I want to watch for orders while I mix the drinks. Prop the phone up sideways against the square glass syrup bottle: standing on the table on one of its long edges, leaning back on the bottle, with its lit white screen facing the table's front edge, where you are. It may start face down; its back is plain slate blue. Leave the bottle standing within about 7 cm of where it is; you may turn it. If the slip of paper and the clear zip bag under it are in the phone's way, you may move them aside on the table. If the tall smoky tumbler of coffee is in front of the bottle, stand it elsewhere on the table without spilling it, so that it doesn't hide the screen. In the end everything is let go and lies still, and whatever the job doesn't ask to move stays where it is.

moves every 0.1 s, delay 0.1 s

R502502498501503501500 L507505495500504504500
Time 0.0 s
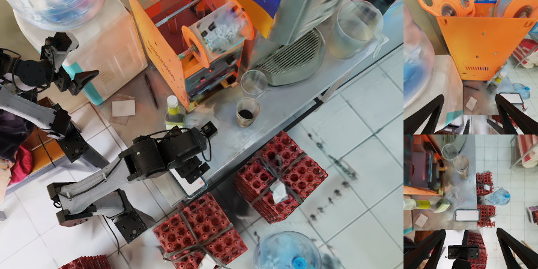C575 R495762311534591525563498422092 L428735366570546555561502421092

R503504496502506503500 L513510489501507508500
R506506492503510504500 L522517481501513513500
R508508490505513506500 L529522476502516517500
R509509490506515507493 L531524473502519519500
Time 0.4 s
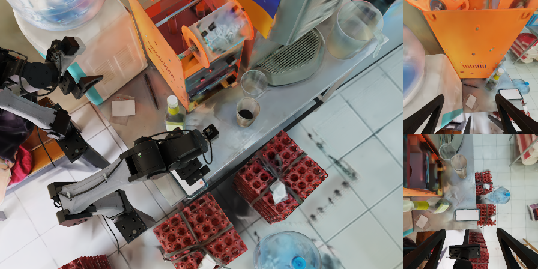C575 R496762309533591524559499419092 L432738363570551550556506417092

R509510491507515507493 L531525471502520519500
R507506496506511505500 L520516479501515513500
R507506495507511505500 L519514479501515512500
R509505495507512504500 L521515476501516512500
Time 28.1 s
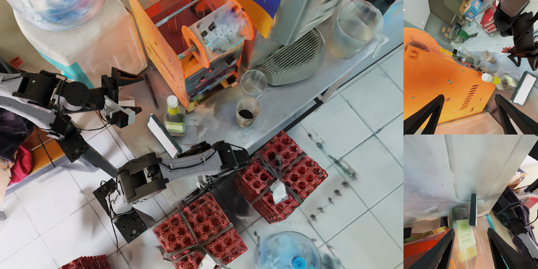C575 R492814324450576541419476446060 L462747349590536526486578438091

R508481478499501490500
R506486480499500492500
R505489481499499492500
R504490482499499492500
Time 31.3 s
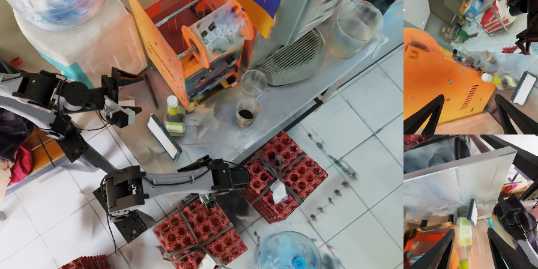C575 R496807311464583543414488450060 L462746349590536526486578438091

done
